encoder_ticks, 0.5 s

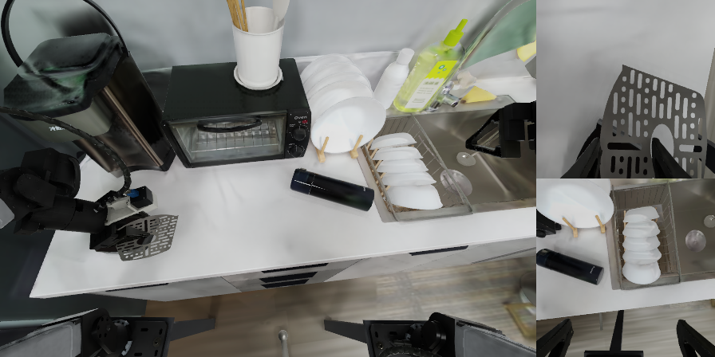R joints -13 76 99 -85 -6 -11, 272 -355 310, 47 0 -88, -1 -100 -1, 93. L joints 14 74 46 -57 27 83, 221 287 84, 17 -43 -88, -94 -34 -2, 47. Camera 54 -5 563, 52 1 -85, 1 -100 -1
1901,2918,3171,1086,1979,1924,93,2208,2894,2567,1398,2359,2997,47

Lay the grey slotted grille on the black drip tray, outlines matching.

1901,2918,3171,1086,1979,1924,93,2371,3003,2659,1293,2348,3222,44
